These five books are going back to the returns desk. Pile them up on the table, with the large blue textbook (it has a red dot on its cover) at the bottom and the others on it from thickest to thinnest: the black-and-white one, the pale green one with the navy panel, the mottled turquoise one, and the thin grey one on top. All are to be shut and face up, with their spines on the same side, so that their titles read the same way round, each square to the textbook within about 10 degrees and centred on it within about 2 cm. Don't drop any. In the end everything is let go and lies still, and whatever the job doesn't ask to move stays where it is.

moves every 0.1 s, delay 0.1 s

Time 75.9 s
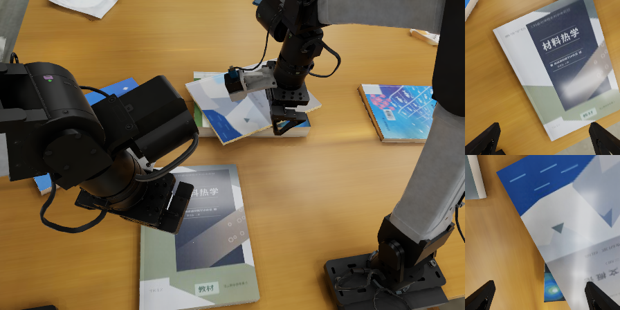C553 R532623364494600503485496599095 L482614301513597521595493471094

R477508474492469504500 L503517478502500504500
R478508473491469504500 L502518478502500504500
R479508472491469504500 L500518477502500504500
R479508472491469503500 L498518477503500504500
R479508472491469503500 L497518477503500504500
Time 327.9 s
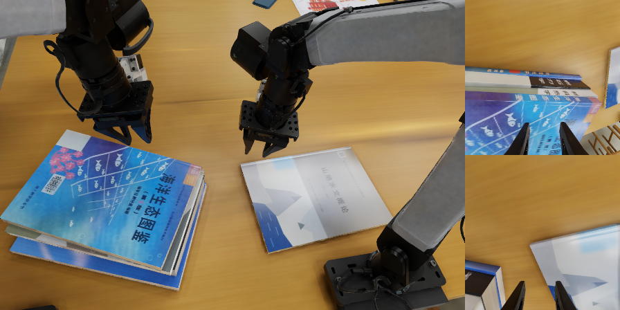C553 R526628345488599496599511492033 L474612336523597498597477500033

R538496513501492499500 L528491506503493498500
R542496510500491499500 L529492505503492498500
R537496506499492499500 L524491506504493498500
R542495505499492499500 L528491504504493498500
R543495504499491500500 L530490504504492497500
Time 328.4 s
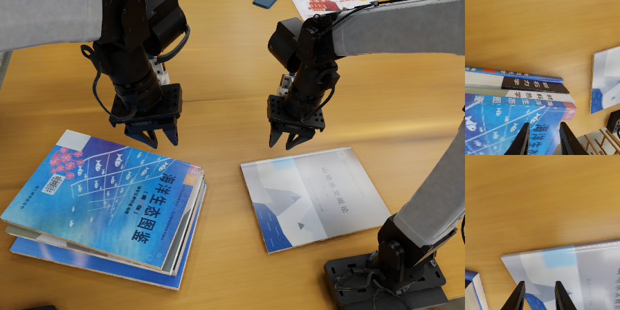C553 R539629351487599493599513496033 L485612335524597499597476505033

R537495500499492500500 L525490505504493498500
R541494499499492501500 L528491503503493497500
R544494497499491502500 L529491502503493497500
R536493496499492502500 L525491503503494497500
R540493494499492503500 L529491500503494497500
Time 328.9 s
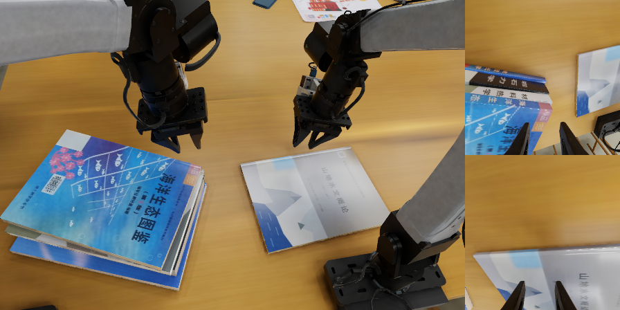C553 R553631352484598489599516501033 L496612333525597501596475510033

R541493491500490504500 L530491499503493497500
R534494489499491503500 L525491501503493497500
R538493487500491504500 L528492499503493496500
R539492485500490506500 L529493498503492496500
R533493485500491505500 L525492500503494496500
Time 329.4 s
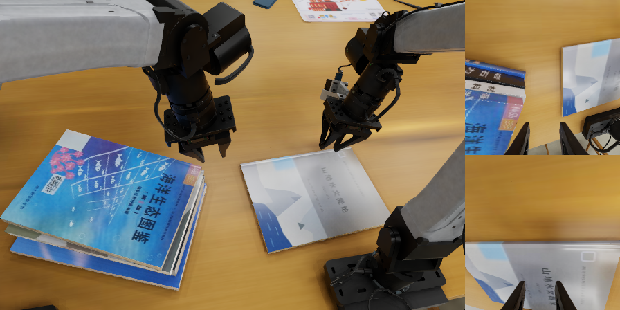C553 R566631351478597487597523508033 L505613329526597503595474516033

R536493481501492506500 L528493497503494496500
R535492478502490508500 L530492496503493495500
R528492479502491507500 L525492499503494496500
R530491477503491508500 L527501496503494495500
R528491475504490509500 L528511496503493495500
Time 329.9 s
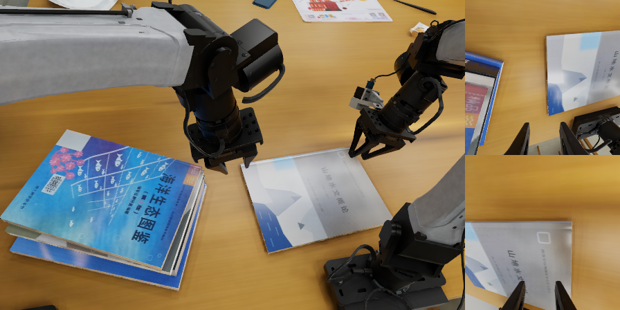C553 R580632347470595488594531512033 L515614325528596504594471520033

R524491475504491509500 L524513497502494496500
R519491477503492507500 L519525496501495497500
R510490480503492506500 L514532499501495497500
R507490481503493505500 L511536501502496497500
R505491483502495504500 L511527503503497497500
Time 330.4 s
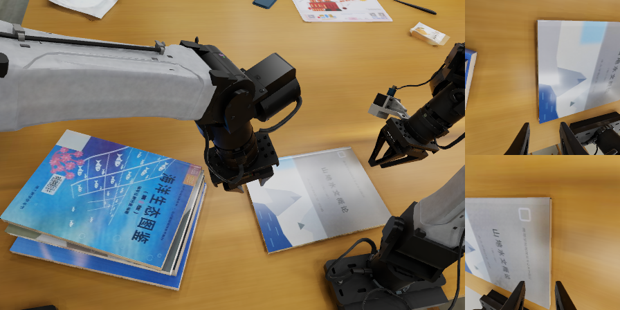C553 R588632343462592491590539520033 L521626321530595504592470525033

R502500486501497502500 L511521505504498496500
R499507488500497502500 L509516507504498496500
R498512490 L507516507503499497500
R501512494 L505516506503499498500
R502512496 L504513505502499498500
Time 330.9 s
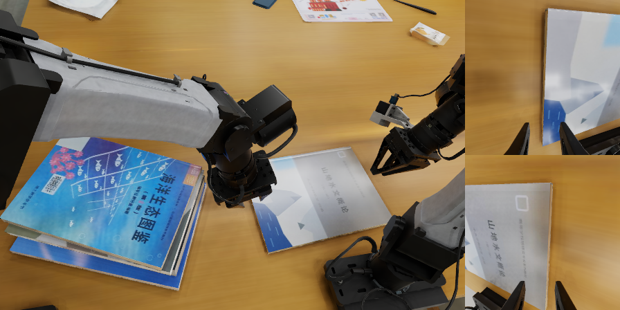C553 R588635340460591490589541522033 L523635321531595505591469526033

R502509496 L503509505502499498500
R501506495 L504505505502500498500
R499505494 L505504505
R498504493 L505505505
R496505492 L506506504
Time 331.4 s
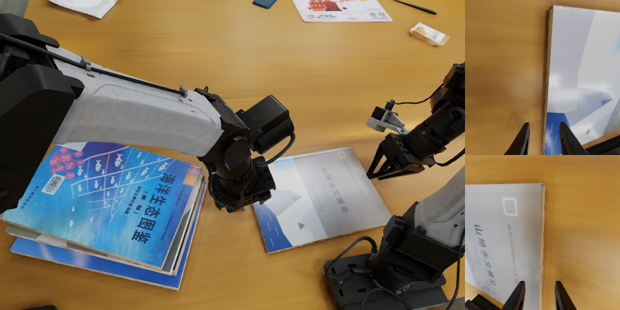C553 R588639340461592492589540523033 L524639322532595506591468526033

R495504493 L506505504
R496502493 L506501504
R498500494 L506498504
R498500494 L505498504
R498499494 L505498504
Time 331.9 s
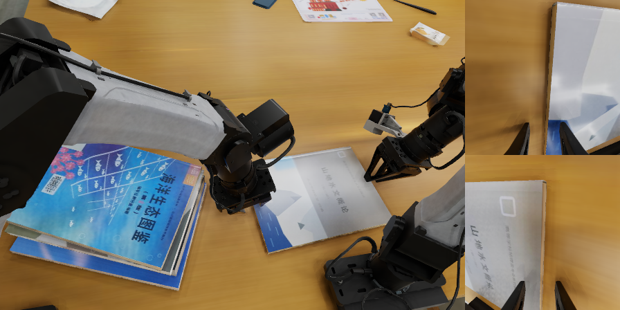C553 R588641340461591492589540523033 L524641322532595506591468526033

R498499494 L505498504
R498500494 L505499504
R498500494 L505498504
R498499494 L503499503
R498500494 L501499502
R498500494
R498500494
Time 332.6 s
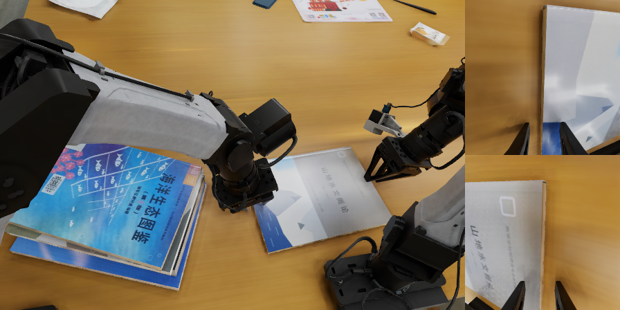C553 R588641340461592492589540523033 L525641323533594507591467525033

R495499492 L504498501
R492499491 L508498501
R490499490 L510498501
R490499490 L508498500
R487497486495501503500 L512492503501500496500
R483495483493502506500 L520486506503501492500
R485495483493501506500 L520486506503501492500
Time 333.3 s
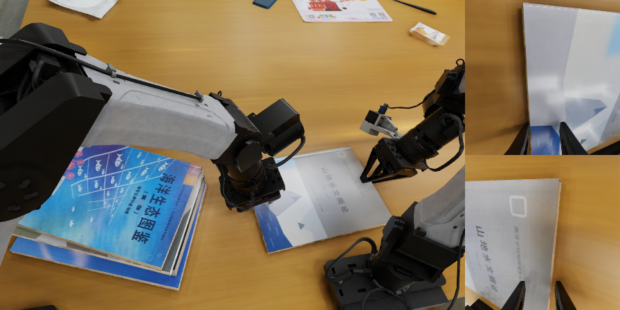C553 R584640339459591492588541523033 L528641323533594508591466525033

R486495490494501506500 L521483515505501490500
R483494495494501507500 L522481521506501489500
R482494497494501507500 L524480524507501488500
R482494502495501507500 L523480527507501487500
R481494504495501508500 L523480529507501487500
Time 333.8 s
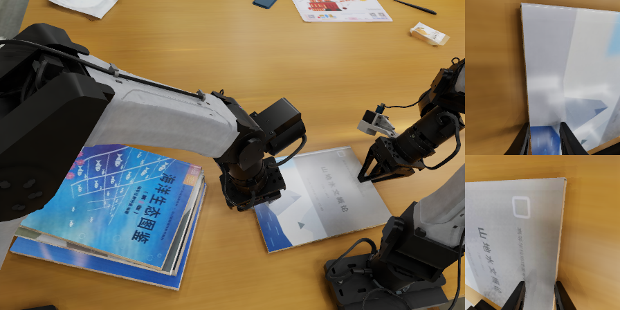C553 R584641340461591490589541522033 L528641324531595507591468525033

R482494504496501508500 L523480531507501487500
R482494504496502509500 L523480531507502487500
R482494503497502509500 L524480529508502487500
R482494504497502509500 L524480528508502487500
R482494505497501509500 L524480528508502487500
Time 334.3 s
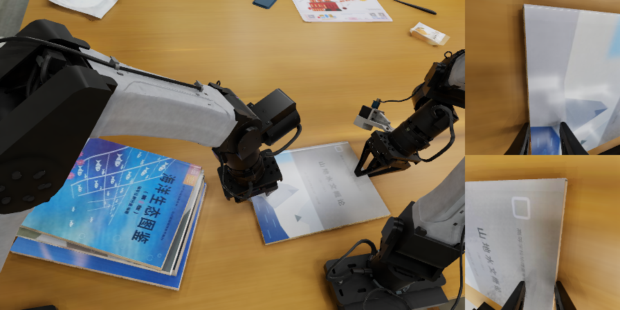C553 R583641343461591489589541522033 L527641328532595506591468525033

R482494504497501509500 L524480527508502487500
R483494501498501509500 L524480525508501487500
R483494498498501509500 L525480522508501487500
R484494497498501509500 L525480520508501487500
R484494497498501509500 L525480520508501487500
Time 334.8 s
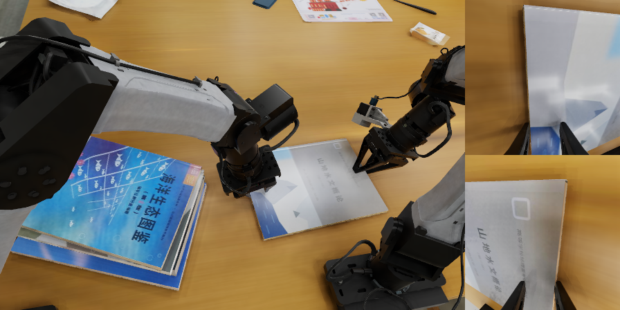C553 R583641345461591489589541521033 L527641330532595506591468525033

R484494497498501509500 L525480520508501487500
R484494497498501509500 L525480520508501487500
R484494497498501509500 L525480520508501487500
R484494497498501509500 L525480520508501487500
R480494511498501508500 L522480534508501488500
R477494525498501508500 L518481547508502488500
R475494536498501508500 L515481558508502488500
R473494537498502509500 L513481559508503488500
R469494531497503510500 L509482552508504489500
R465493528496503510500 L505483546507506490500
